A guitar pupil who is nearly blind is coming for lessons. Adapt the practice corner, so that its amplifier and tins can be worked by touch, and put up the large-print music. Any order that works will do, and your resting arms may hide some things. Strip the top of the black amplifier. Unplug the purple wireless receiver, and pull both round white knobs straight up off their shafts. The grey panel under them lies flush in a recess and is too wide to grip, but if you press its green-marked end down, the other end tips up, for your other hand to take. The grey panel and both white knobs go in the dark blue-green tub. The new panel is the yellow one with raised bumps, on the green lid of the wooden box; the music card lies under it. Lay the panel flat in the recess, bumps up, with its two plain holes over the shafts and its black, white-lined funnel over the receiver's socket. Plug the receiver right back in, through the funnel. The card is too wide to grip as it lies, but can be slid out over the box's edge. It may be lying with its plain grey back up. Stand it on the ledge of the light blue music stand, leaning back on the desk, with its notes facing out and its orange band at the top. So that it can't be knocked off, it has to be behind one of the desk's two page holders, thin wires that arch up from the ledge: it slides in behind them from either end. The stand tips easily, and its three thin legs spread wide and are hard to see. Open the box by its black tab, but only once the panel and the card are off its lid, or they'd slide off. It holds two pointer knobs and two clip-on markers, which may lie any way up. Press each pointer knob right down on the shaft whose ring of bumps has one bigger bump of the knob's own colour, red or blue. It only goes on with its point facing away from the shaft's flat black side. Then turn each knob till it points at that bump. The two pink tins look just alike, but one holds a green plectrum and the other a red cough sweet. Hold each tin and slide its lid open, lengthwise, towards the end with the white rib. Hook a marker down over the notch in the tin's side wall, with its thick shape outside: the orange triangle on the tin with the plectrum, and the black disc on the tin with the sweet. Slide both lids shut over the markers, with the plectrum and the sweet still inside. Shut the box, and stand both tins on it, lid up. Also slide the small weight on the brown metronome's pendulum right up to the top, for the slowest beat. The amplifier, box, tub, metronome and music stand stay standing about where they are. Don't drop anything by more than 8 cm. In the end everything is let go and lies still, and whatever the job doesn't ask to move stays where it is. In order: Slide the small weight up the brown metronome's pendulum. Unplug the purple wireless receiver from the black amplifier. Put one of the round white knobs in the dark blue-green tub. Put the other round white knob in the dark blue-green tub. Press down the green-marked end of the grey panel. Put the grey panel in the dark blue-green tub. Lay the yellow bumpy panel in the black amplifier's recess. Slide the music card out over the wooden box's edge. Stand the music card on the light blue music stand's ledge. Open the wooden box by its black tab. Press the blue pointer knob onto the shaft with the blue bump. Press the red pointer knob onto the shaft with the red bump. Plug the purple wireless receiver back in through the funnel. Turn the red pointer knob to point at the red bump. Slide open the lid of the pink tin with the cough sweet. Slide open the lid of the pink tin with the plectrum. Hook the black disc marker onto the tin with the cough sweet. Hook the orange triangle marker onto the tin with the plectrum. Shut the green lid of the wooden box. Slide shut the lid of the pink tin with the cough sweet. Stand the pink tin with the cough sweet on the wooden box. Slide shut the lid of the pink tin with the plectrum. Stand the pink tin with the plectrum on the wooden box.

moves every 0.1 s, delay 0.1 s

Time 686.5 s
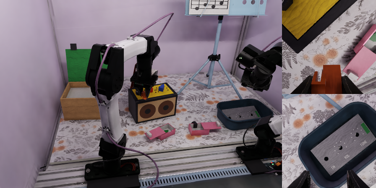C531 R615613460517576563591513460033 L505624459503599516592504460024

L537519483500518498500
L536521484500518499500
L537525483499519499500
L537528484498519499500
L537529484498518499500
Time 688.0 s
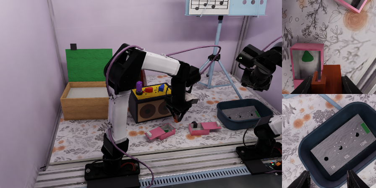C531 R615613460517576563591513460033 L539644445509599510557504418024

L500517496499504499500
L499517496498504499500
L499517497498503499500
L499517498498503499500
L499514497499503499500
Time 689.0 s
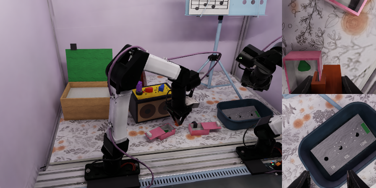C531 R615613460517576563591513460033 L540649445510599510553503415024

L497507496
L499504497499501500490
hold
L500500501500500499504
L500500500
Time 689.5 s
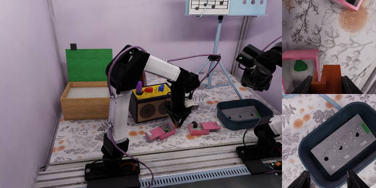C531 R615613460517576563591513460033 L540651444510599508552502414024

hold
L499499500500500500490
hold
L497502500500499500504
L494505500
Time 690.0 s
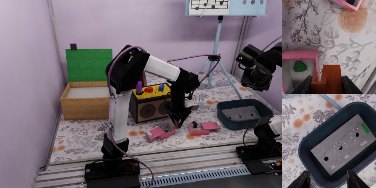C531 R615613460517576563591513460033 L540651444510599508552502414024

L492507499500498500500
L492507500500498500490
L496502501
L498500502501499498504
L498499502
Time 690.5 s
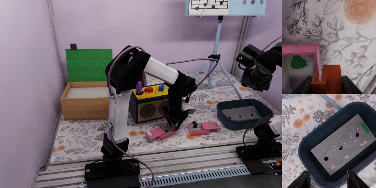C531 R615613460517576563591513460033 L536655443508599507553501415024

L497500501
L496500501502499499490
L497499501
L497498501502499498504
L499496502502499498500
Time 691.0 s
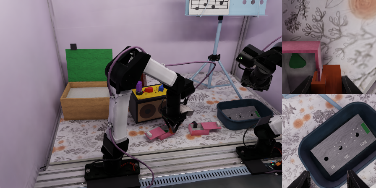C531 R615613460517576563591513460033 L534658443507600506554501416024

L500494503502499498500
L502493503503499498490
L502493503502499498490
L501493502502499498504
L501493502
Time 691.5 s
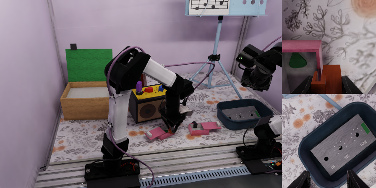C531 R615613460517576563591513460033 L534658443507600506554501416024

L501494502
L500496501501500499490
hold
L499501501500500500504
L500501500
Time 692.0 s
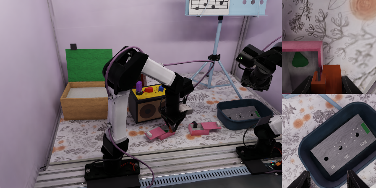C531 R615613460517576563591513460033 L534656443509599508554501416024

L499503500500500501500
L499506499499500502490
L498509498498500503490
L497511498498500504504
L497514497497500504500
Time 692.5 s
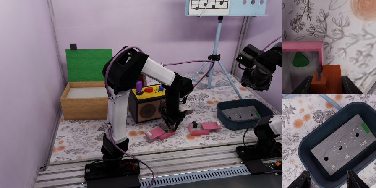C531 R615613460517576563591513460033 L534656443509599508555501416024

L496516497497500505500
L496517497496500505490
L495517496496500506490
L496516497497500505504
L496515497497500505500
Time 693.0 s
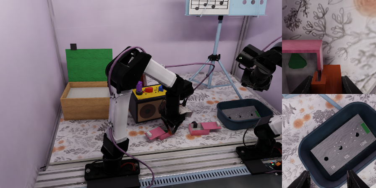C531 R615613460517576563591513460033 L534660443506600505554501416024

L496515497497500505500
L495515496497500505490
L496512497497500504490
L497509497498500504504
L497508498498500503500
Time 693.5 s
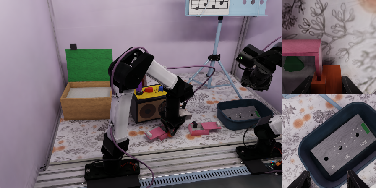C531 R615613460517576563591513460033 L533662442504600503554501416024

L497508498498500503500
L497508498498500503490
L498507498499500503490
L498504499499500502504
L499500500
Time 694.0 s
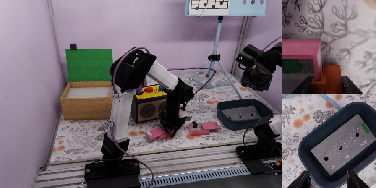C531 R615613460517576563591513460033 L532664442501600501554500416024

L500499500
L500499500500500500490
L501496501501500499490
L502493502502500498504
L503490502503500497500
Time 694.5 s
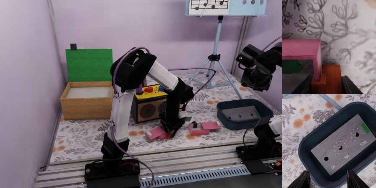C531 R615613460517576563591513460033 L532664442501600501554500416024

L504486503503500495500
L504487503503500495490
L504487503503500496490
L503490502502500497504
L502492501502500497500
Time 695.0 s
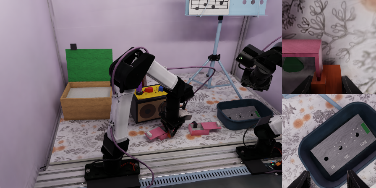C531 R615613460517576563591513460033 L533663442503600503554501416024

L502493501502500497500
L502493501502500497490
L502494501
L501496500501500498504
hold
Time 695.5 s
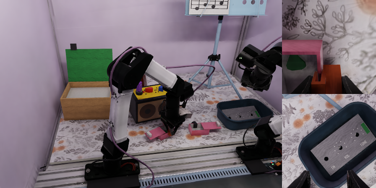C531 R615613460517576563591513460033 L533661443505600504554501416024

hold
L501501500500500500490
hold
L501500501500500500504
L500502499499500501500
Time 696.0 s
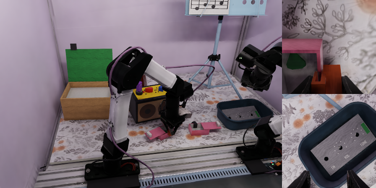C531 R615613460517576563591513460033 L533661443505600504554501416024

L498504498499501503500
L498506498498501503490
L497509497497501504490
L497509498498501504504
L497508498498501504500
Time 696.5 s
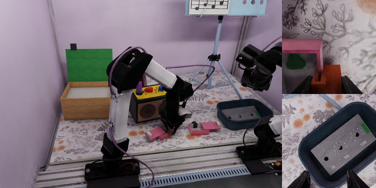C531 R615613460517576563591513460033 L533661442505600504554501416024

L498506498498501503500
L497505499498500503490
L498505499498500503490
L498505499498501503504
L498504499
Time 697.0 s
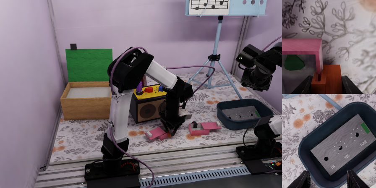C531 R615613460517576563591513460033 L533662442504600503554501416024

hold
L500498501500500500490
L501497501
L502497501501500500504
L502497501
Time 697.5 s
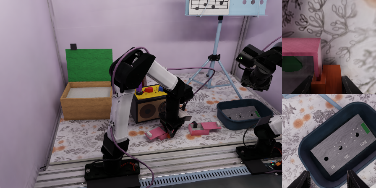C531 R615613460517576563591513460033 L532663442502600502554500416024

L501498502
L500499501501500500490
hold
L500500500500500500504
L499502499
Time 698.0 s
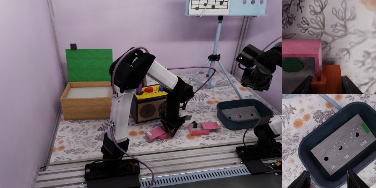C531 R615613460517576563591513460033 L533663442502600502554501416024

L498504499499500501500
L498504499499500501490
L498504499
L498504498499500501504
L499504499
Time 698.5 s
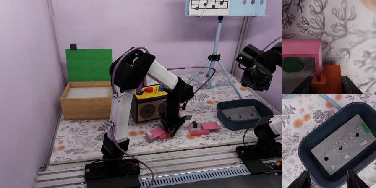C531 R615613460517576563591513460033 L533663442502600502554501416024

L499504499
L498504499499500501490
L499503499
L499502499500500501504
hold
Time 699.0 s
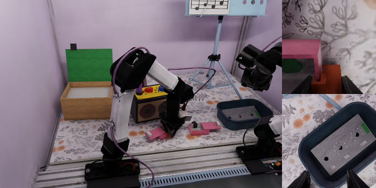C531 R615613460517576563591513460033 L532664442501600501554500416024

hold
L499500499500500500490
L501501500
L503501501501501499504
L505502501501501498500
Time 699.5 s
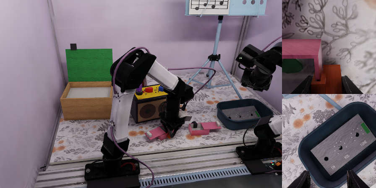C531 R615613460517576563591513460033 L532664442501600501554501416024

L507501502
L507501502501501498490
L506501502
L506502502501501498504
L505504502
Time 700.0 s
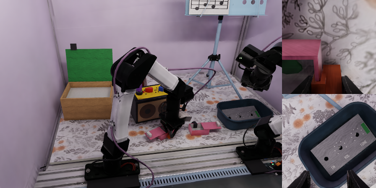C531 R615613460517576563591513460033 L532664442501600501554501416024

L505504502
L505504502501501499490
L504503501
L504503501501501499504
L504503501
